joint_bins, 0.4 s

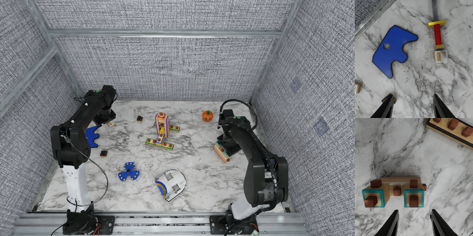R joints 4 90 71 -65 10 65, 298 -313 110, 9 -17 -98, -88 -48 0, 44. L joints -4 123 114 -72 -23 -51, 454 331 129, 17 38 -91, 75 -65 -13, 53. Camera -128 -60 869, 64 -1 -77, 0 -100 1

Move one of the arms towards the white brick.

128 128 128 128 128 128 122 120 141 113 170 115 116 147
